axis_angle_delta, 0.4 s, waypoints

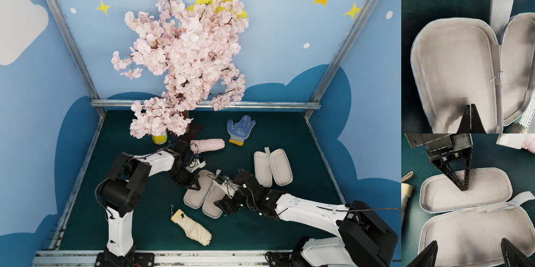R 227 -44 68, 39 56 -73, 81 -58 -2, 78. L 283 51 21, -16 -59 -79, -52 -63 58, 0. Camera -122 67 891, 63 -3 -78, -1 -100 3

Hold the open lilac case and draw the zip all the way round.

right position: 0.2 0.2 0.1; rotation: -0.04 -0.70 -0.71 0.8; gripper: 8.0
left position: 0.2 0.7 -1.1; rotation: 0.85 -0.52 0.01 1.8
